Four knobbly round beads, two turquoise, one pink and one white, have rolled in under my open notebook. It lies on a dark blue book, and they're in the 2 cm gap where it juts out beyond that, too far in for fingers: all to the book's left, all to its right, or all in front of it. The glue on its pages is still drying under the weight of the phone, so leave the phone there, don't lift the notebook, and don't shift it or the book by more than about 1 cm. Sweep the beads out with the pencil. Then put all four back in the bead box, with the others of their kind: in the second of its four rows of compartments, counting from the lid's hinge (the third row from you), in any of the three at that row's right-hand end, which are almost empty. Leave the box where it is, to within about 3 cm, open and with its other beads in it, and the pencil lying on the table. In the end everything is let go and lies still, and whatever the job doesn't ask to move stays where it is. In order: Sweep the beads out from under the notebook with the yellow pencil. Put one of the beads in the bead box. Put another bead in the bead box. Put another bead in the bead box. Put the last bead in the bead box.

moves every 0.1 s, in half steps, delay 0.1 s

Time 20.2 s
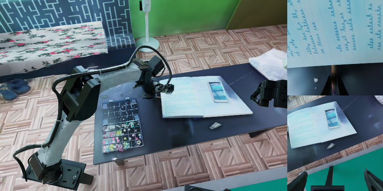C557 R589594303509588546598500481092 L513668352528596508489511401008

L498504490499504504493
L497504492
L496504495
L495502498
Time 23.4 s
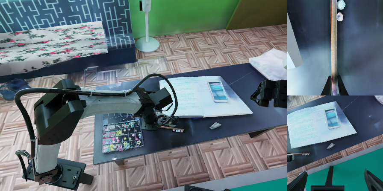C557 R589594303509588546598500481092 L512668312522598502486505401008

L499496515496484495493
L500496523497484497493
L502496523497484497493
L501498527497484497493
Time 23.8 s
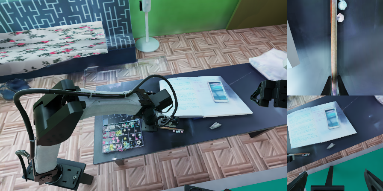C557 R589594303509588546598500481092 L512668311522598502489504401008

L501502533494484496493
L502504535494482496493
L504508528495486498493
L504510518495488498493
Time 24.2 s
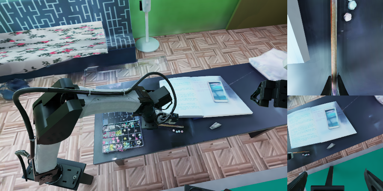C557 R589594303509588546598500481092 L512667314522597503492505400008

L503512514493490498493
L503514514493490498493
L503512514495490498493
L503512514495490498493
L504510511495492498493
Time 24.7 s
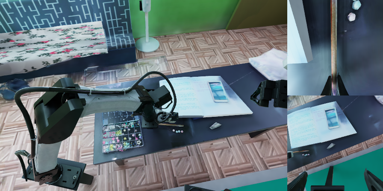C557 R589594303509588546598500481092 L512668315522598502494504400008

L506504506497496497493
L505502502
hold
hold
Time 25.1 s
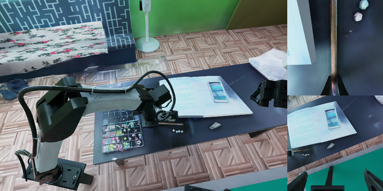C557 R589594303509588546598500481092 L512668315522597501497502400008

hold
hold
hold
R500500500500500500460 L500500500500500500520
R500500500500500500460 L500500500500500500520
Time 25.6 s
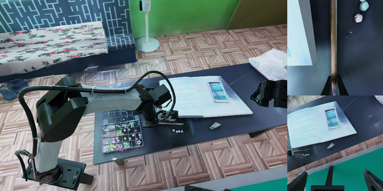C557 R589594303509588546598500481082 L512668316523597501497502400010

R500500500500500500460 L500500500500500500514
R500500500500500500474
R500500500500500500487
hold
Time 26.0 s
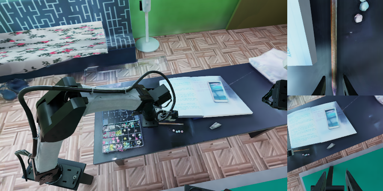C557 R589594303509588546598500481029 L512668316523597501497502400026

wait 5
R488512502498492501500 L503476503502500495500
R478524504494482500500 L508452505507500489500
R465536504491474499500 L497426503507490489500
R458538507491468499500 L484400502507482489500
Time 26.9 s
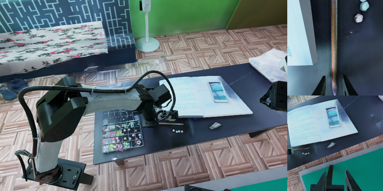C557 R588596303507589544599499485028 L513668316523597501498502400026

R457538505491466499500 L470384500505476490500
R457536505494466500500 L451396505504472492500
R457536505494466500500 L432418512504468494500
R455536506494464500500 L417434511503468497500
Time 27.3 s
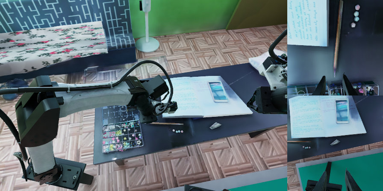C557 R582602304502592539600498500028 L510653316529596505508503400026

R465524504496472499500 L427456505501474502500
R465526504496472499500 L427460505501476502500
R463532505496472499500 L418462504501476502500
R457540505493468498500 L405458507501472502500
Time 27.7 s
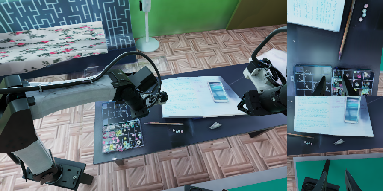C557 R578607304497593536599498513028 L500646319529595509522502402026

R465530504494474500500 L425460506504478501500
R467530503494474500500 L427462503504478501500
R466534506493472498500 L417466500501476502500
R460542506491468499500 L404462505501472502500
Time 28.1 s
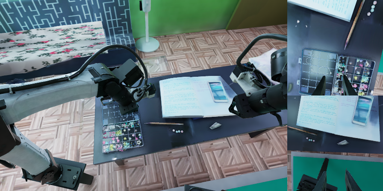C557 R573611305494594533597497526028 L490640321529595512534502406026

R467536503491474499500 L427466503503478501500
R469534503493474498500 L428468501503480501500
R465536504493472498500 L419472500501478502500
R462542505490468497500 L407466502501474502500
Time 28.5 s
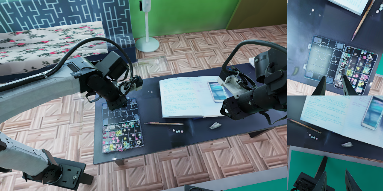C557 R568616306491595529592497538028 L479634324529594516545501411026

R469536503492474496500 L427470499503480501500
R471536502492474496500 L431470497502480499500
R468536501494472494500 L422474496499478503500
R465544502491470493500 L410468499498474501500
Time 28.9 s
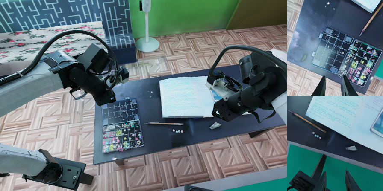C557 R563621307489596524586497550028 L468628326527594520556501417026

R475538501492476495500 L433472497500482500500
R477538502493476492500 L437468497501482497500
R473538501493474492500 L433462497501482497500
R467544501492470490500 L422452503505478496500
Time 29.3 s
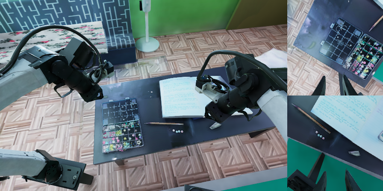C557 R558626307489597520579497561028 L456625328524595521567500426026

R477536500493476492500 L444452503507486495500
R477536500493476492500 L446452503509486497500
R475538501495474491500 L439452501506486498500
R468546501492470490500 L427448503506482498500
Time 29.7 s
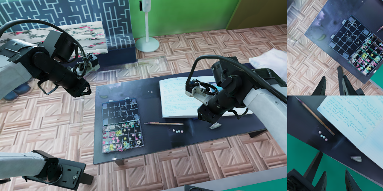C557 R553630308489598516571496570028 L445620330522594524577499436026

R478538497493476492500 L446452503509488497500
R478538499493474492500 L447454500509488497500
R475538501494472489500 L439452496506486498500
R468546499493468488500 L428448501508484497500
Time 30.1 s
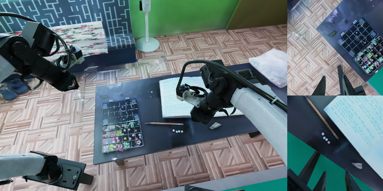C557 R549635309491599512562496579028 L434615332520594528584498446026

R477538496494476489500 L451458501508490499500
R473546497494470489500 L459466498506494500500
R465558502495462487500 L456466497504492499500
R457576499493454486500 L467474497
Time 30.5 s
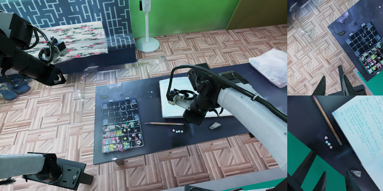C557 R543641310493599510550495587028 L424609334518593532589498455026

R460582495493454486500 L488486496
R476562494494466489500 L501494491
R485554493495470491500 L501494491
R487550494497474492500 L500494489
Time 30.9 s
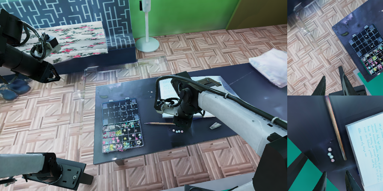C557 R536651311496600507531495595028 L421607335518593533591498458026

R487552492497474492500 L502494493
R490550489495478493500 L500496494
R495538491496482495500 L501494496
R497532491496486495500 L501494496
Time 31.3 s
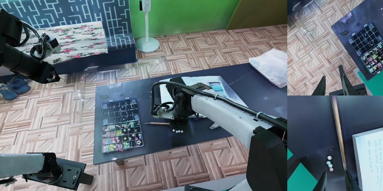C557 R534658311497600507521494598028 L421607334518593533590498456026

R497528491497486497500 L501494497
R497530491497486497500 L499496498
R498530490496488495500
R496530489496488495500
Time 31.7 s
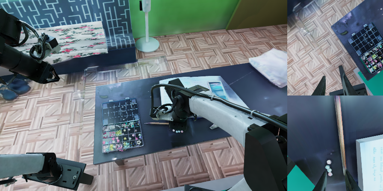C557 R533661312497600507517493598028 L421606334518593533590498456026

R496530489496488495500
R498524490497490497500
R500520489495492498500
R501514491497494497500
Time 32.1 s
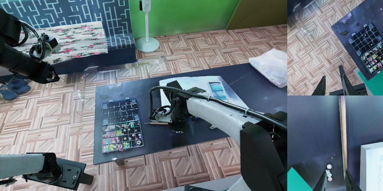C557 R533663311497600507513494599028 L421606334518593533590498456026

R501514491497496497500
R501514491497496497500
R501514491497496497500
R502510493
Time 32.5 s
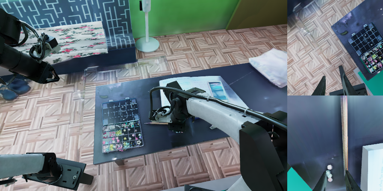C557 R533664311497600506512494599028 L421606334518593533590498456026

R501506496
hold
hold
hold
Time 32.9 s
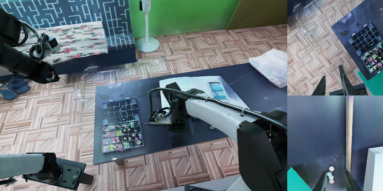C557 R533665310498600505511495599028 L421606334518593533590498456026

hold
R501508497497500499500
R502514495495500498500
R502518493492500496500
R501516491493500498500
R502514493495500498500
R502512493495500498500
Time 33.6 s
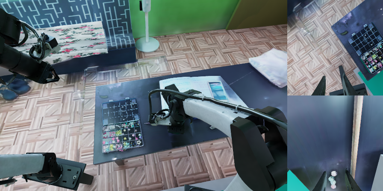C557 R533668309499600502511499599028 L421606334518593533590498456026

R502512493
R501506496
hold
hold
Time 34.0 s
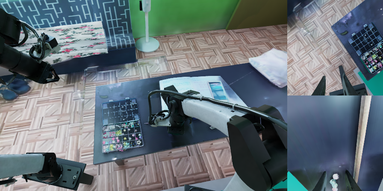C557 R533669308500600500510500599028 L421606334518593533590498456026

hold
R501504497
R503506497497502499500
R503506497
R501506497
R501506497
R501506497
R501506497
R501506497
R501506497
R501506497
R501506497
R501506497
R501506497
R501506497
R501506497
R501504497497502499472
R503504497497502499472
R498480501503502503492
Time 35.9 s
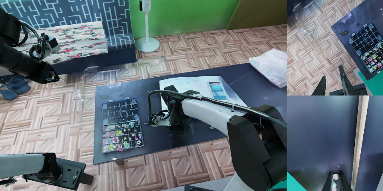C557 R533669309501600501510499599010 L421606334518593533590498456026

R493458511513500506491
R469434509511494507491
R445412507508490505491
R417416517511488507491
R402432529516490509491
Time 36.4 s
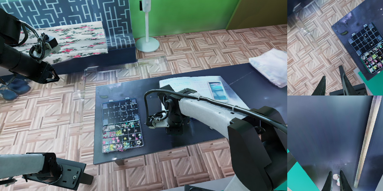C557 R529664307502600498505502600010 L421606334518593533590498456026

R407454519511492507491
R410472511504494505491
R410478509503494503491
R409476512504494505491
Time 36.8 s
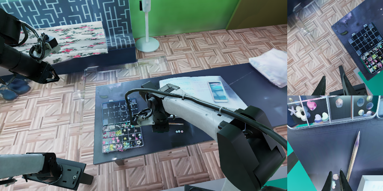C557 R514660308501600501496500600010 L421606334518593533590498456026

R406476511504494505491
R407478508504494505491
R407478506504494505491
R410480503504494505491
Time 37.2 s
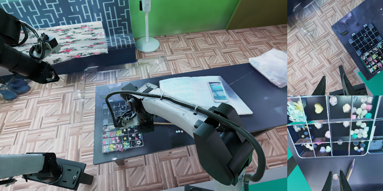C557 R500660307502600499488501599010 L421606334518593533590498456026

R418482504504496505491
R431484504504498505491
R442482504504498505491
R451480505504500505491
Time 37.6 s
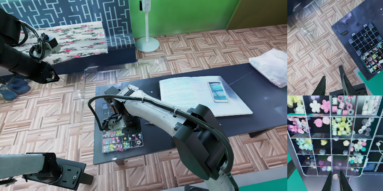C557 R488661306503600499483502599010 L421606334518593533590498456026

R467478508504502505491
R481486513505504507491
R491492516505506507491
R497496514504506505491
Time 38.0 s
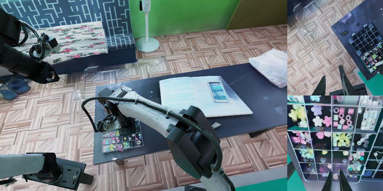C557 R484662305503600499481502598010 L421606334518593533590498456026

R499502515501506504491
R505508513501506502491
R504512511501506502491
R506508511501506502491
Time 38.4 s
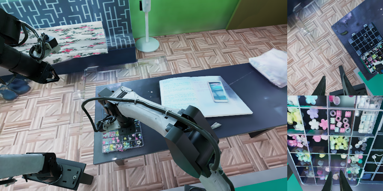C557 R483663306502600499482501598010 L421606334518593533590498456026

R506500511501506502491
R506496511501506502491
R506494511501506504491
R506494511501506504491
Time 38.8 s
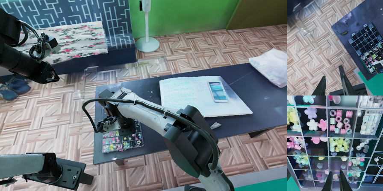C557 R483665306502600499482501598010 L421606334518593533590498456026

R506492511501506502491
R505492509501506502491
R505492509
R505494509
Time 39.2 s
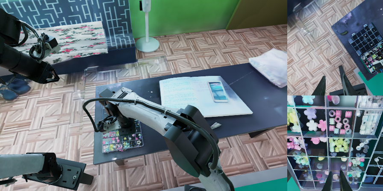C557 R483665306501600498483502598010 L421606334518593533590498456026

R505494507
R502494506
R498492501
R492492496
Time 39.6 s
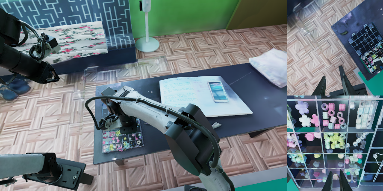C557 R485665307502600499485501599010 L421606334518593533590498456026

R492492496
R492492496
R493492498501498502514
R496492499501498502505
R496492499
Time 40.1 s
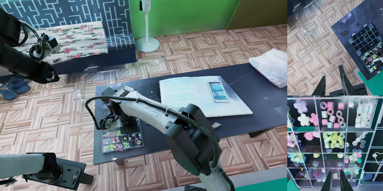C557 R485665307502600499485501599015 L421606334518593533590498456026

R496492499
R496492499
R496494501
R496494501
R492468503
R489444506
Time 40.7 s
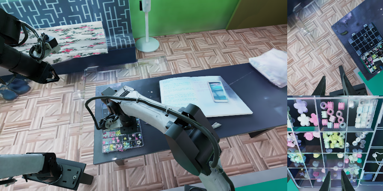C557 R485664307502600499485502599015 L421606334518593533590498456026

R505428507
R525430504504500505500
R558452500503502503512
R577476502503506503512
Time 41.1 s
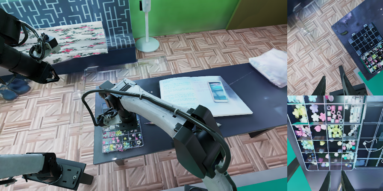C557 R486653307501600500485500599018 L421606334518593533590498456026

R599500503499510498507
R575514502497508497500
R572520499497506497500
R576524498499506498500
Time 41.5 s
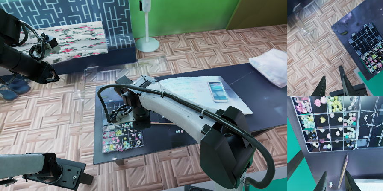C557 R498650307499600502490498600027 L421606334518593533590498456026

R592526496499508498500
R574520499499506498500
R573520497499506498500
R580526497499506498500
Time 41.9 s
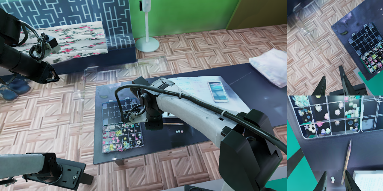C557 R509652307498600504495496600027 L421606334518593533590498456026

R594528496497508497500
R573522497497506497500
R571524496499504498500
R577530495499504498500
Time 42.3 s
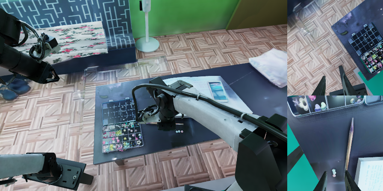C557 R521653308498600505501495600027 L421606334518593533590498456026

R591532493497508497500
R572526493497506497500
R557534494
R545538496497502499500
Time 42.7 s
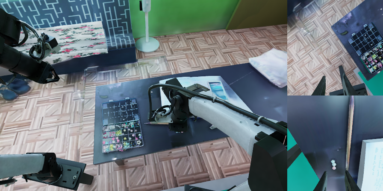C557 R533656308498600506506494600027 L421606334518593533590498456026

R545542494
R539538490495502498500
R533534490
R528530490496502499500
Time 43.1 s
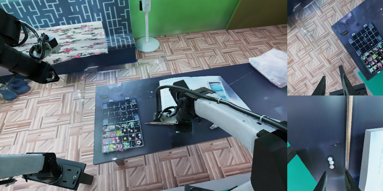C557 R538660309498600507508493599027 L421606334518593533590498456026

R526528490
R524528491
R523526492
R522526490496502499500
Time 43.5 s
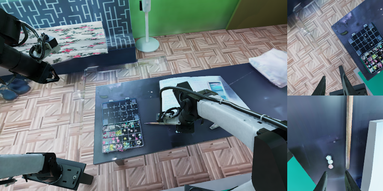C557 R541662310498600508509492599027 L421606334518593533590498456026

R519526489
R514522486493502498500
R512518487494500500500
R510518488
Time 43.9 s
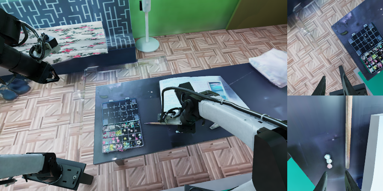C557 R542663310498600508510492599027 L421606334518593533590498456026

R510518488494500500500
R510518488494500500500
R507516489
R502512493
R499508496
